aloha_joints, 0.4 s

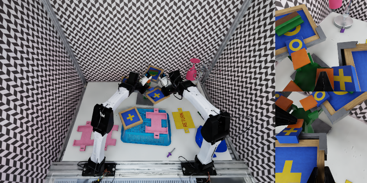R joints 19 107 101 -46 -7 -9, 460 -121 209, 52 31 -79, 51 -86 0, 12. L joints -25 124 110 -23 25 19, 515 -13 195, 48 -69 -55, -83 -56 -2, 0. Camera -107 58 905, 63 1 -78, -1 -100 -1
[-0.432, 2.157, 1.912, -0.394, 0.433, 0.327, 0.00, 0.337, 1.861, 1.758, -0.809, -0.126, -0.158, 0.13]

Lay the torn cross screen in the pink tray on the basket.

[-0.436, 2.164, 1.907, -0.407, 0.432, 0.322, 0.00, 0.329, 1.855, 1.771, -0.842, -0.129, -0.168, 0.00]
